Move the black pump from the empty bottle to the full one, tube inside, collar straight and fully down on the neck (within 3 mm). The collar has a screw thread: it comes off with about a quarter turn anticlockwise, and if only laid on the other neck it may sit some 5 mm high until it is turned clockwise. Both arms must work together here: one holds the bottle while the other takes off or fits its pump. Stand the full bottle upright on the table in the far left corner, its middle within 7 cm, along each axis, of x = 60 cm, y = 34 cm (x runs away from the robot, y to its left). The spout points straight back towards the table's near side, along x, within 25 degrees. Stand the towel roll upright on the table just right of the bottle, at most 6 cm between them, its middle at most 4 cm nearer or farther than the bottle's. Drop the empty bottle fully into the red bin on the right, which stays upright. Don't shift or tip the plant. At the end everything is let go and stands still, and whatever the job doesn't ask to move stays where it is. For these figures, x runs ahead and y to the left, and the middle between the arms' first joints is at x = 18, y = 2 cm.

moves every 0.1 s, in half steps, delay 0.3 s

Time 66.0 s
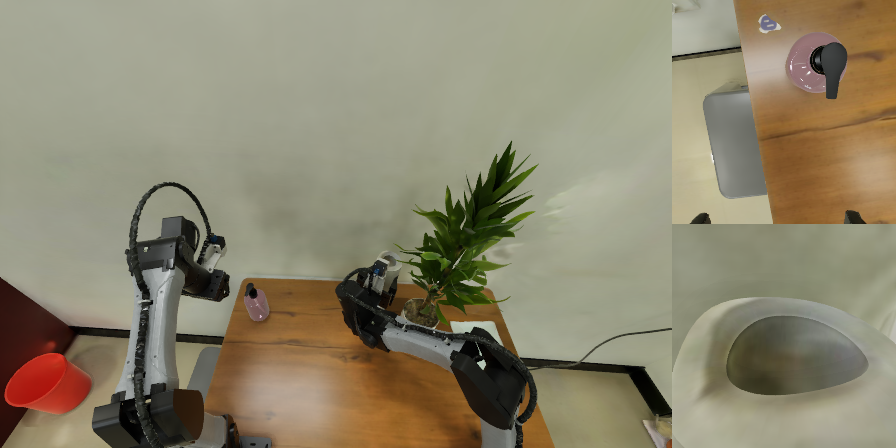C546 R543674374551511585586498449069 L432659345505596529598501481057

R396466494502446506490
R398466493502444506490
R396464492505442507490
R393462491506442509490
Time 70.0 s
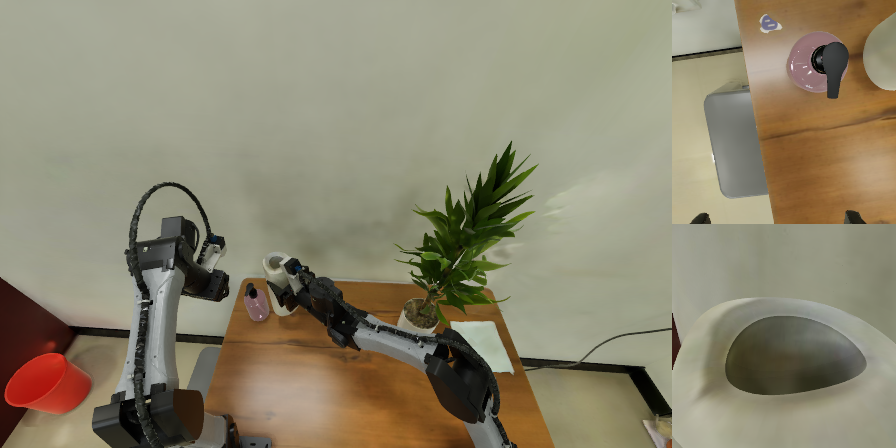C546 R467666365426512566566500575068 L431659345505596529598501481057

hold
R502518499
R502532499
R504554499
R506580498
R507594497
R507592497
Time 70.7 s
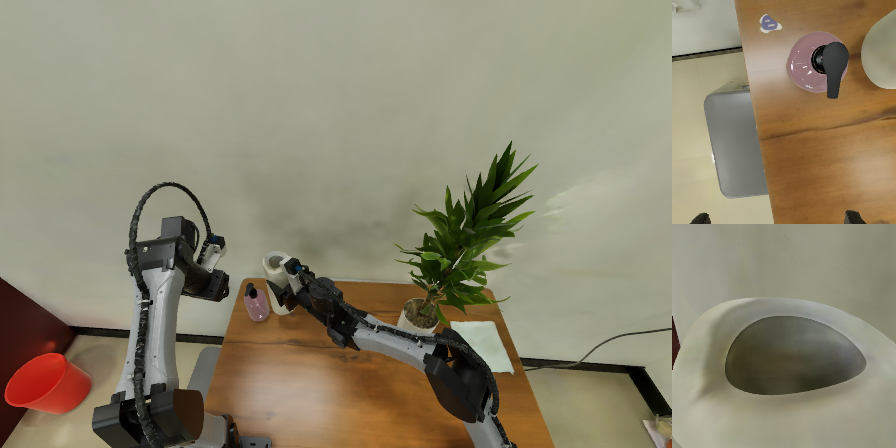C546 R467666365425510566566500575068 L431659345505596529598501481057

R507572495
R507554495
R507540497
R507536497
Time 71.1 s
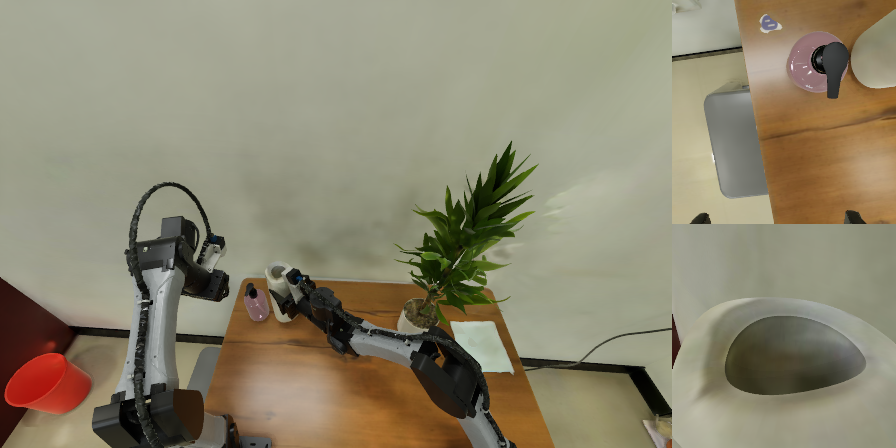C546 R467678365426512566566500575068 L431659345505596529598501481057

R507530497
R507526497
R507522495497500497526
R507522495497500497526
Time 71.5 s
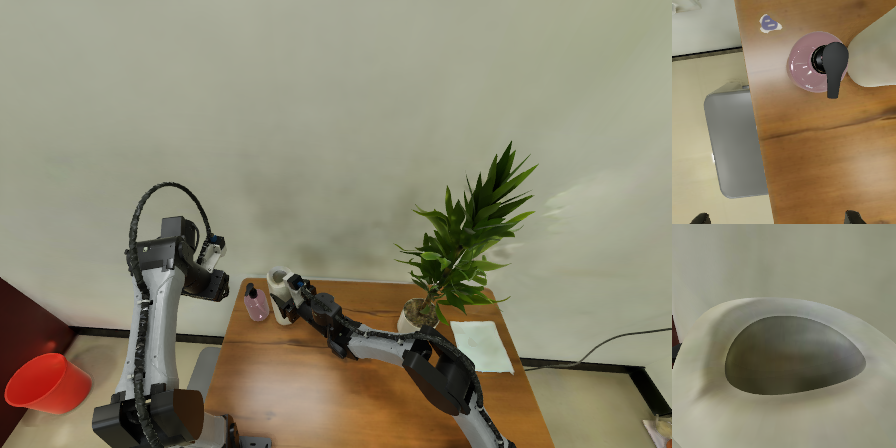C546 R467683364426510566566500575068 L431659345505596529598501481057

R507524495496500495518
R507530497495500493500
R506528498495500493500
R504518499496500495500
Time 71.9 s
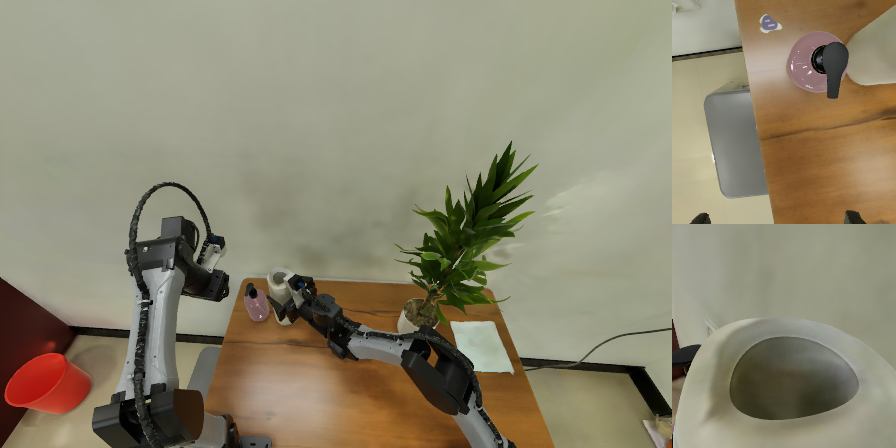C546 R467682364425508566566500575092 L431659345505596529598501481057

R523502482
R543490463
R543478463
R543428461506500509500
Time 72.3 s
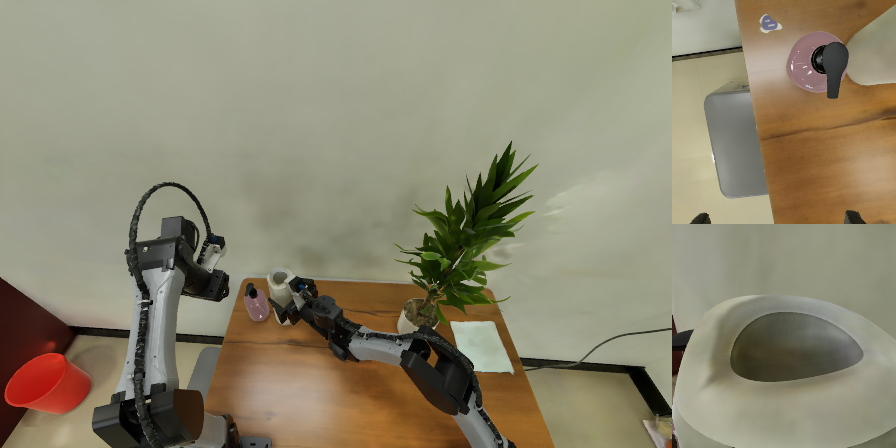C546 R468686364425511566566500575092 L431659345505596529598501481057

R541400462510502513500
R546406460510502513500
R538418465509502512500
R527432470506500510500
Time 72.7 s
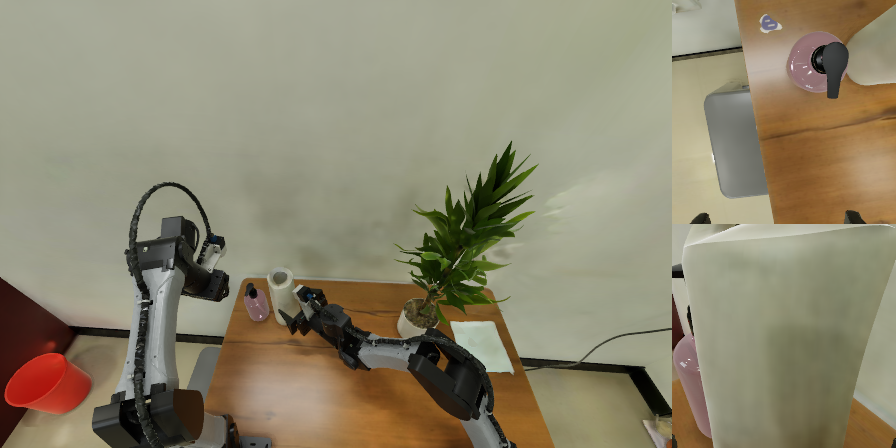C546 R476690358426518565566499575092 L431659345505596529598501481057

R522444474506500509500
R520448475506500509500
R517448478506500509500
R512448480506500509500
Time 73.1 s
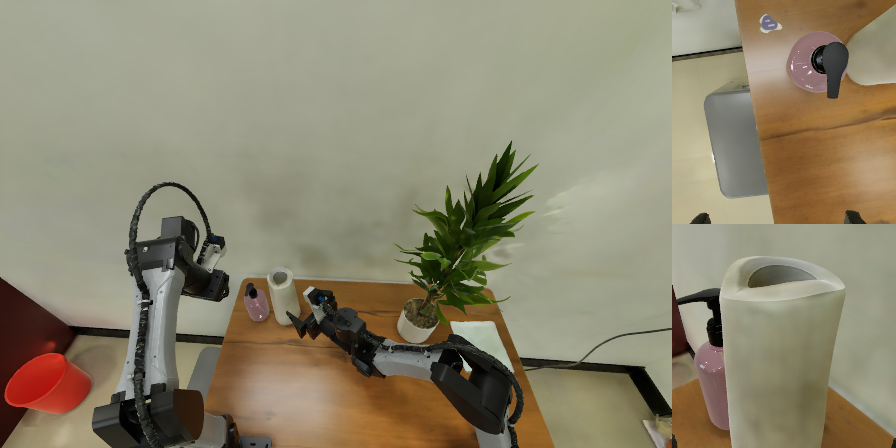C546 R482683353426516565566499575092 L431659345505596529598501481057

R510448481506500509500
R510450481506500509500
R512452480506502509500
R510454483506502509500
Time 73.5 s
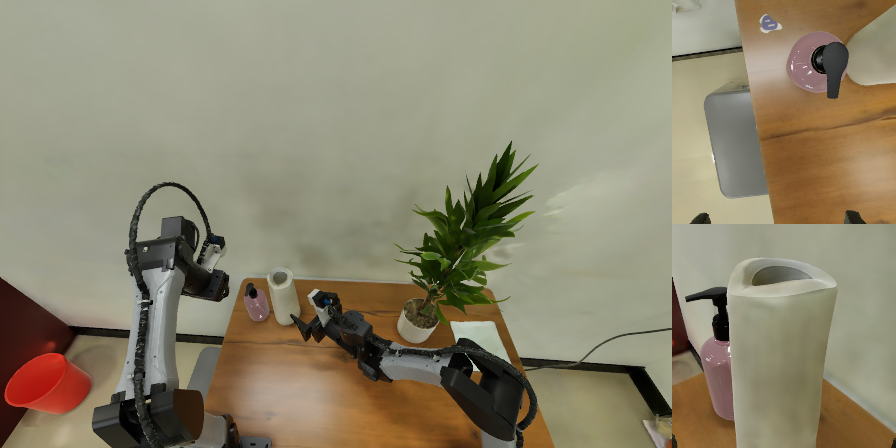C546 R485682351426516565566499575092 L431659345505596529598501481057

R506456489506502509500
R504456494506502509500
R503458497506502509500
R503458497505502507500
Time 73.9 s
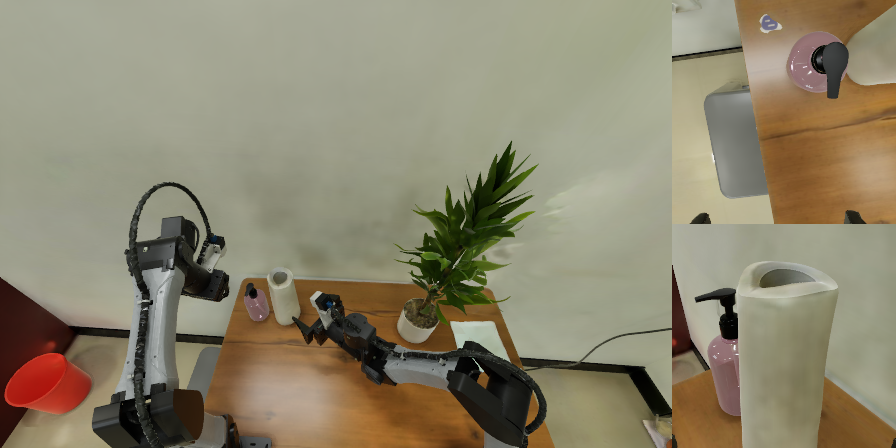C546 R487681349425516565565499576092 L431659345505596529598501481057

R503458497505502507500
R501462497505502507500
R501478497
R497496499
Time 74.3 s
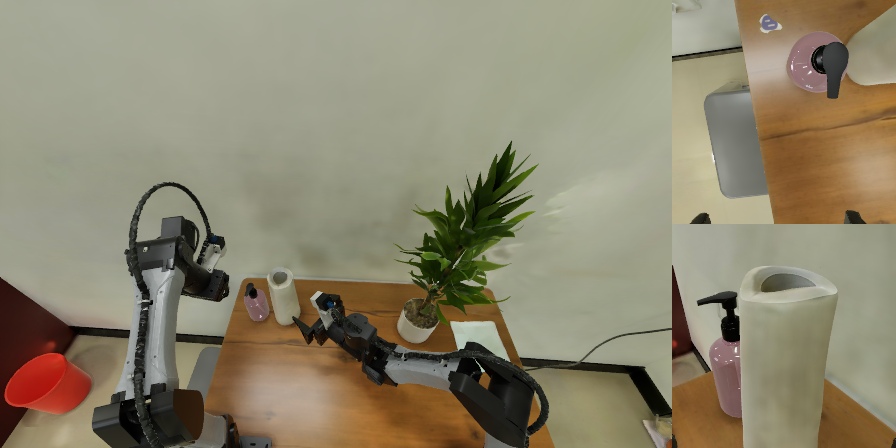C546 R487679348425514565566500576092 L431659345505596529598501481057

hold
hold
hold
hold
